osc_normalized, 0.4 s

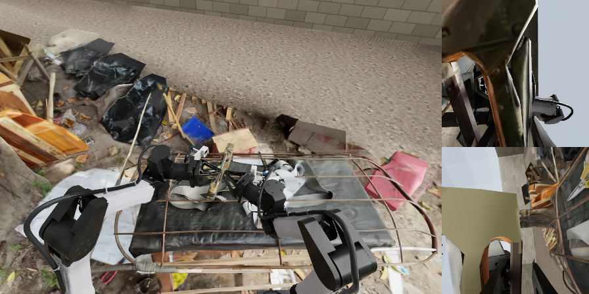R 373 -103 182, 66 75 -2, -9 6 -99, 29. L 345 -68 235, -9 -100 0, -6 1 100, 33. Camera -70 -59 830, 67 -3 -74, -2 -100 2

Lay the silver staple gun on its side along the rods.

[0.004, 0.000, 0.001, 0.000, 0.000, 0.000, 0.34, 0.001, 0.000, 0.012, -0.004, -0.003, -0.011, 1.00]
